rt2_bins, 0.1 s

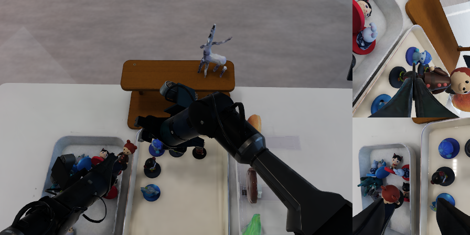R 362 84 190, 18 54 -82, -2 -83 -55, 51. L 320 179 124, 72 -30 -62, 44 -50 75, 3. Camera 5 -12 866, 52 7 -85, 6 -100 -4

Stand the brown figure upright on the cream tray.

0 128 128 128 129 129 128 125 129 126 127 127 127 127 255
